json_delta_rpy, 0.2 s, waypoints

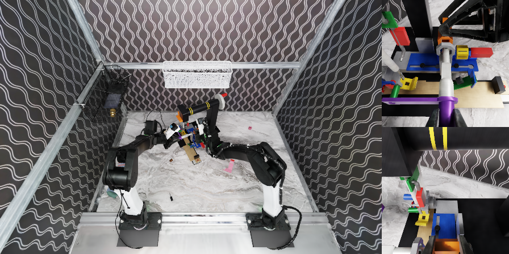R 466 27 141, 84 42 -35, 44 -90 -2, 23. L 412 146 125, 39 -76 -52, -90 -44 -2, 16. Camera -125 62 900, 63 0 -78, 0 -100 0

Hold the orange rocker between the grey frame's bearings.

{"right": {"position": {"x": -0.1, "y": 0.1, "z": 0.0}, "rotation": {"roll": 0.0, "pitch": 0.0, "yaw": 0.1}, "grip": 0.00}, "left": {"position": {"x": 1.4, "y": 0.5, "z": 0.6}, "rotation": {"roll": 0.0, "pitch": -0.1, "yaw": 0.0}, "grip": 0.00}}
